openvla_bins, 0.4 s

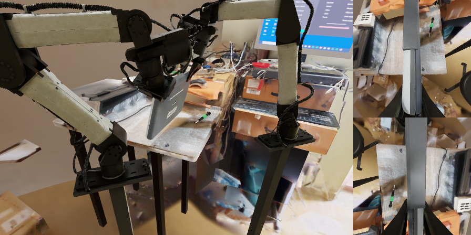R 32 -156 736, -40 88 25, -86 -45 23, 26. L -54 -62 584, 6 40 92, 88 42 -24, 25. Camera 421, 0 -88 -48

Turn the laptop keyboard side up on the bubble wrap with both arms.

132 130 127 114 141 103 52 132 125 126 115 143 104 53
